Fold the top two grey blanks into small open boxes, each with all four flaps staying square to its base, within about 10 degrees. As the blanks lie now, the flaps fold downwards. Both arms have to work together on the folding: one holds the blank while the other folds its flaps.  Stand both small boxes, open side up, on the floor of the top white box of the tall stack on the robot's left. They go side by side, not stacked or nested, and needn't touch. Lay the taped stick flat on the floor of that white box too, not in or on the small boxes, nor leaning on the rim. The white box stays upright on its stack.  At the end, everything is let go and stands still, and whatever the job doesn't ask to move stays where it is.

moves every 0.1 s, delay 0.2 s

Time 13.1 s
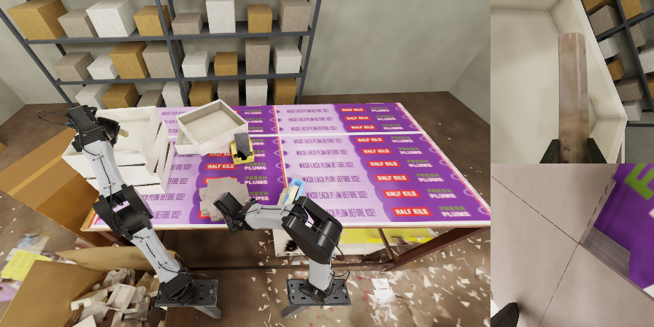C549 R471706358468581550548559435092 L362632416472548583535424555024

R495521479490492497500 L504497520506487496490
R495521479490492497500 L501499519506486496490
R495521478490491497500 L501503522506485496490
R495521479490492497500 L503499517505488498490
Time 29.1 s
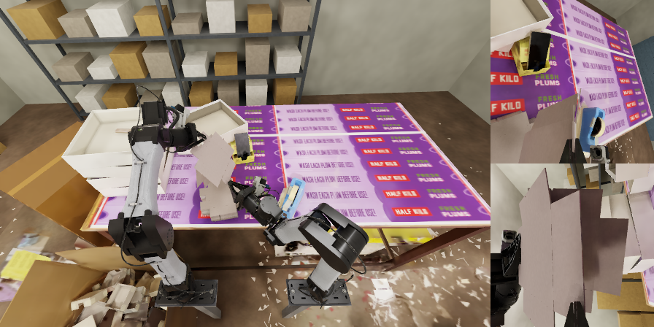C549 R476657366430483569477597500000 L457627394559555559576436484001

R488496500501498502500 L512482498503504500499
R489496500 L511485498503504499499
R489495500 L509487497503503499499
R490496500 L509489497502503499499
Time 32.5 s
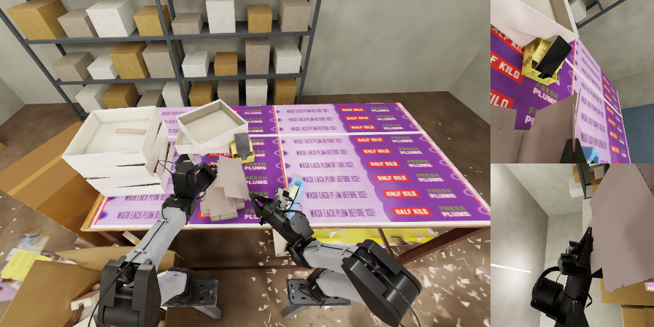C549 R496655351430480568474597501000 L462657384536532588556417507001

L461527491502499498499
L466532489502501491499
L471536489500502487499
L475544488497503483499
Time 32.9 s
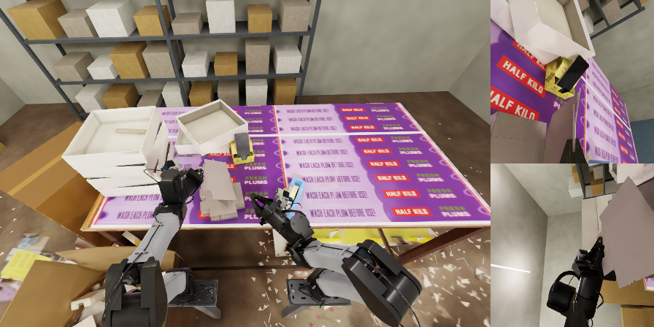C549 R496656351429480568474597501000 L447661384529529591556418508001

L479546487497503480499
L482548487496503479499
L484549486494503478499
L486549486493503480499
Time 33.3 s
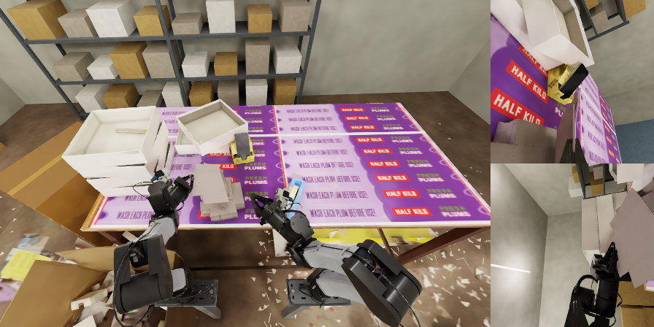C549 R496656351429480568474597501000 L437671383532519593544410503001

L489546486493503483499
L495534487493502487499
L497530488494501491499
L497525489496501494499
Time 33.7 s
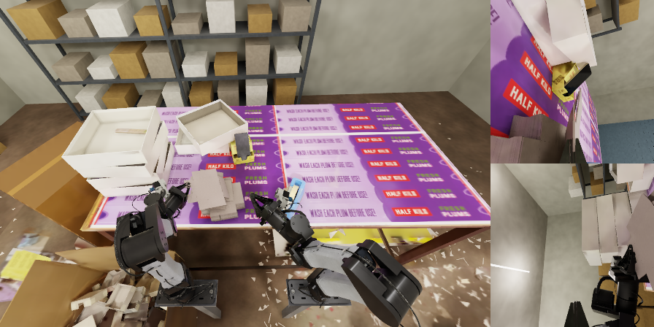C549 R496656351429480568475597501000 L432683382537514592528404504001

L494527489495499494499
L495521489495499495499
L496517489496499497499
L497516490497499498499
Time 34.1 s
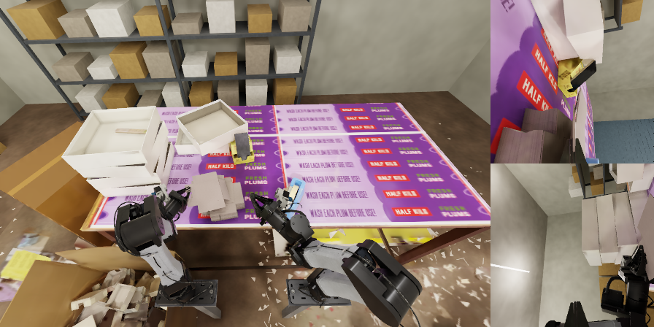C549 R496656351429480568475597501000 L431689382539514591523403506001

L496517490497499498499
L496517491496498498499
L496516491496498498499
L496514491497498498499
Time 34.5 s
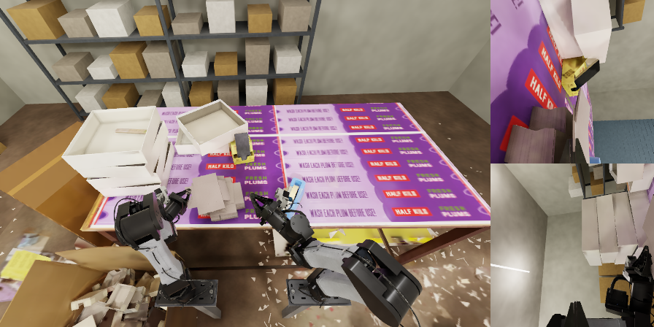C549 R496656351429480568475597501000 L430693381540515590521402507001

L496513491498498498499
L496510491498498498499
L496508492497498498499
L496506492498498499499
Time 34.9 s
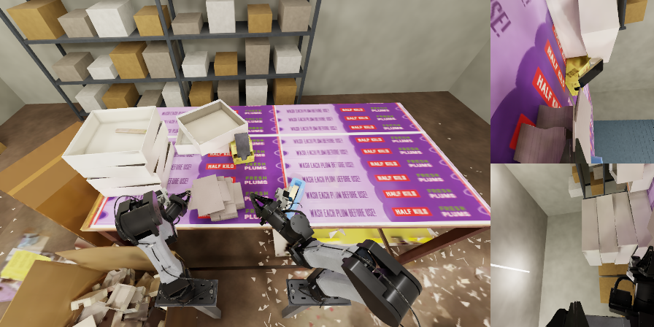C549 R496656351429480568475597501000 L430695381540515590520402507001

L497505492
L497506492498498499499
L497506492498498499499
L498505493
L499503496
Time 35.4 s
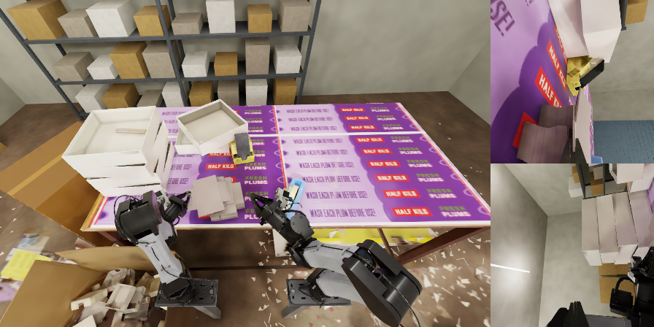C549 R496656351429480568475597501000 L430696381540515590520402508001

L499502498
L499501498
hold
hold
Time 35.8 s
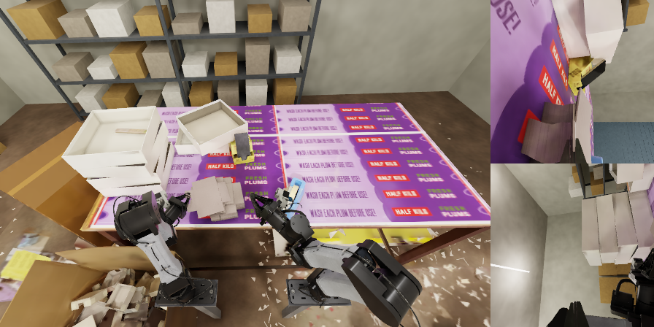C549 R496656351429480568475597501000 L429697379539516591519402509001

hold
hold
L500501500499500500517
L500501500499500500517
L500500500500500500512
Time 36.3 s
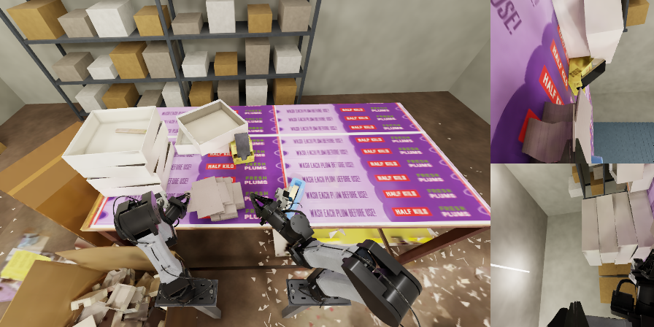C549 R496656351429480568475597501000 L429697379539516591519402509003

L500497502
L500497502
L500497502
L497497501502498501500
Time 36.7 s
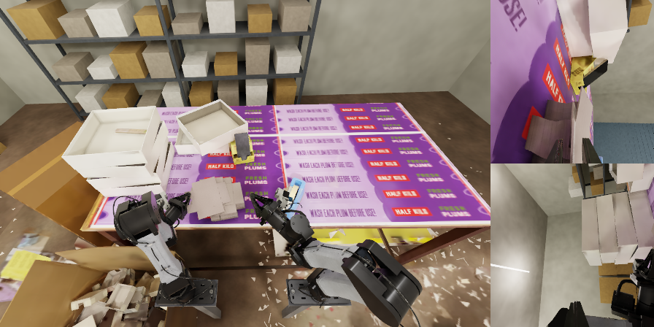C549 R496656351429480568475597501000 L429698378539517590518402511017

L494496500502496501500
L494499499501496500500
L492501498499495500500
L491500498500494499500
L492500499499494499500
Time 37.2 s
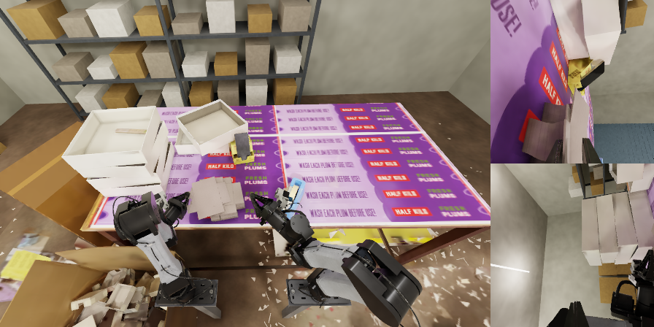C549 R496656351429480568475597501000 L428696378538515591520402508017

L494501500499496499500
L496501500499497499500
L497501500
L497501500
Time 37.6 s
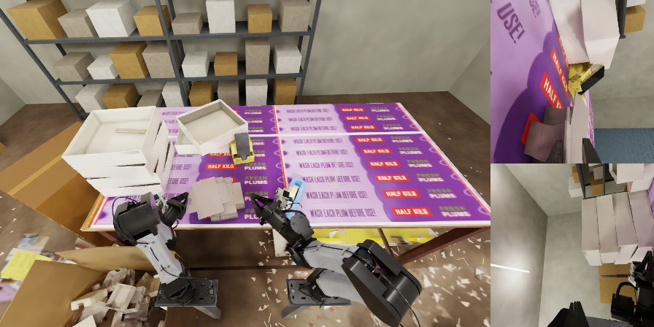C549 R496656351429480568475597501000 L427696378535515593520402508017

L497501500
L498501500
hold
hold
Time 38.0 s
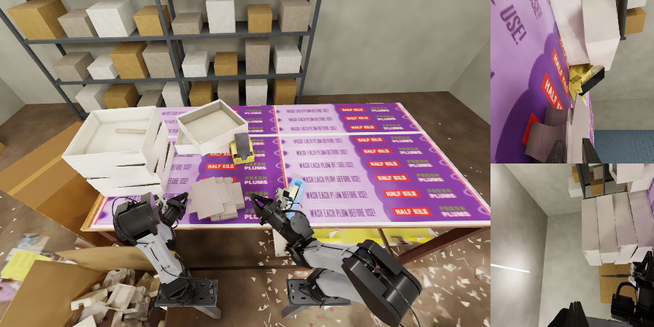C549 R496656351429480568475597501000 L426696378534515593519402509017

hold
hold
hold
R496500502 L500500500500500500482
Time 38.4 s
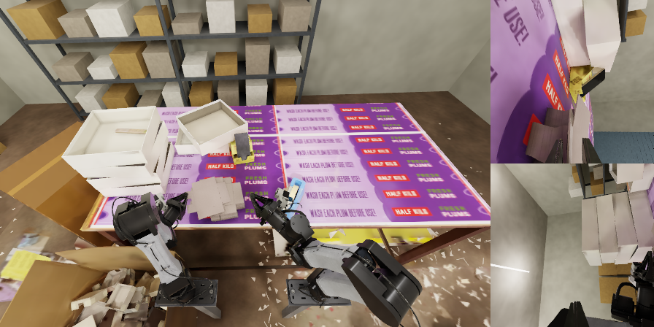C549 R496656351429480568475597501000 L426696378533516593519402510017

R492500505 L500500500500500500482
R488500507
R486496509
R484491509502500502500
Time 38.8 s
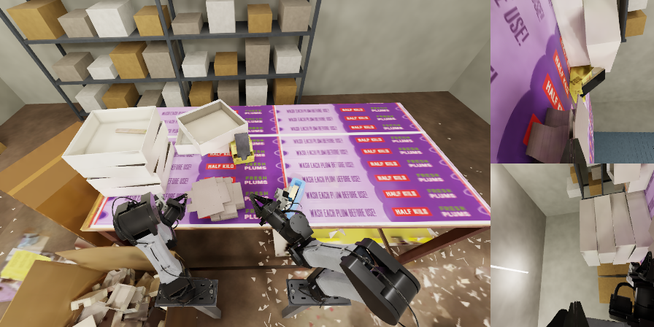C549 R496657352429482568476597500000 L426696378533516593519402510001

R483490509503500502500
R483491509503500502500 L505486502499504506500
R484492510 L509472504498508512500
R487492507 L508464506504509515500
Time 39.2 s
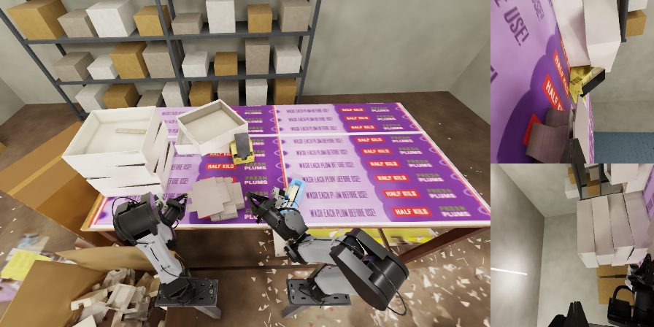C549 R493658354429483569476597499000 L426696378533516593519402510001

R487492506 L510454511509512520500
R485491507 L514454512506515521500
R486492506 L514456511508514519500
R486492506 L514446513512515522500
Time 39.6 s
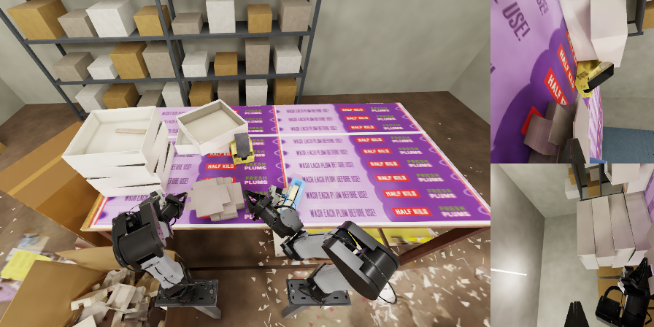C549 R490658356430483569476597500000 L427692377536529589525405521001

R485493506 L517450511507516521500
R486492505 L515455510508514518500
R486492506 L513447513511515520500
R486492506 L516449511507515520500
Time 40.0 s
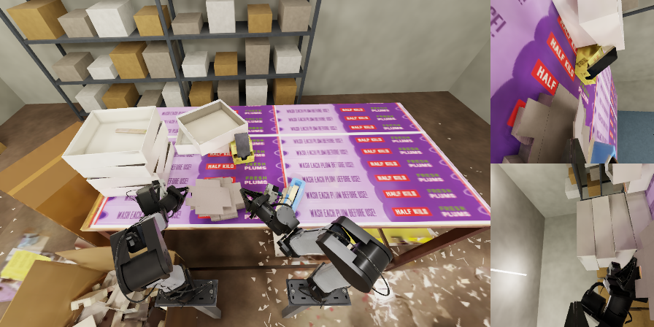C549 R487658358430482569476597500000 L431683379542536583541411519001

R486493506 L516452510508514518500
R486493505 L515446513512514519500
R486493506 L517447511509513518500
R486493505 L517450511508513516500
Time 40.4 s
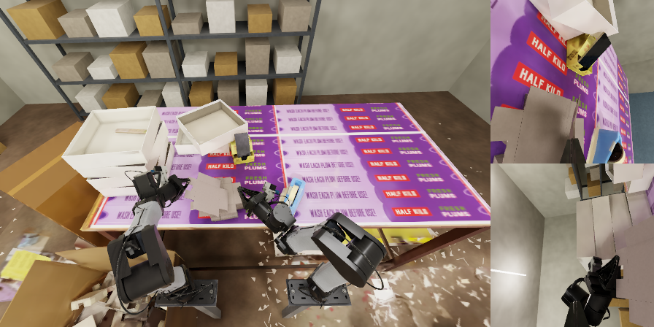C549 R485658360430482569476597500000 L434672381547543577554417513001

R486493505 L518447512509512515500
R485493505 L520449512508512513500
R485493505 L523449512507513512500
R484494505 L523451513506512510500
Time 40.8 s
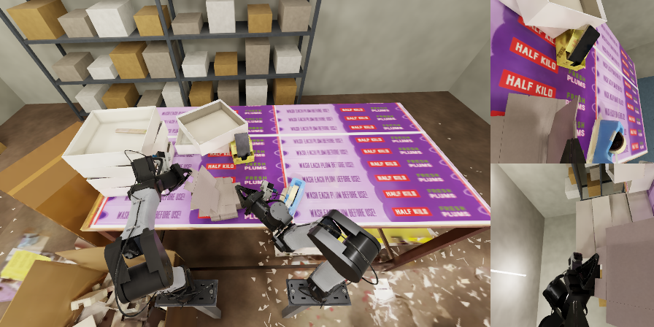C549 R482658362430482569476597500000 L439660383550548572565424505001

R485494505 L524453514506512509500
R485494505 L525454514505511507500
R485494505 L526455513505511506500
R484494505 L527455512505511506500
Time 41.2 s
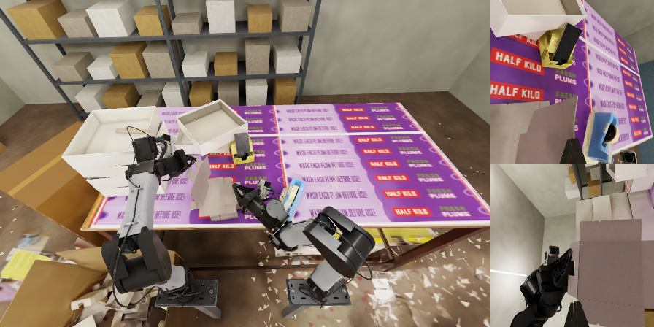C549 R480657363430482569476597500000 L446646386554551567571430497001

R485495504 L526457511505511505500
R487495503 L520467508505508504500
R488496503 L517472507505507503500
R488496503 L516476505503507503500
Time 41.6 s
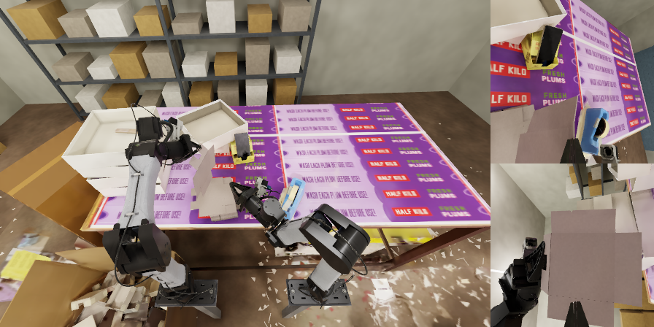C549 R477657365430482569475597501000 L452634390557553562573433489001

R488496502 L516476506504507503500
R488497502 L516478505504506502500
R489496502 L514481503504506502500
R489497502 L513483502503505502500
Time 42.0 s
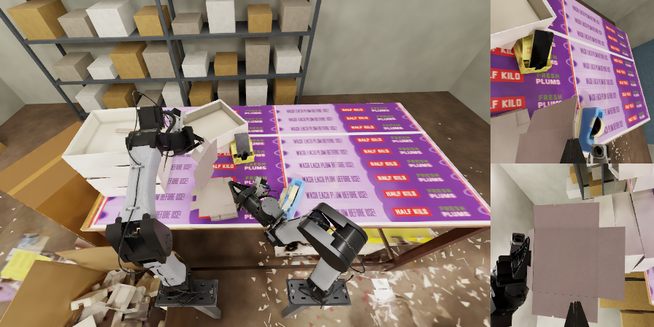C549 R476657366430481569475597501000 L455628392559554560574435486001

R489497501 L512484502503505502500
R489498501 L512485501503505501500
R489498501 L512486501503505501500
R490498501 L512486501503505501500
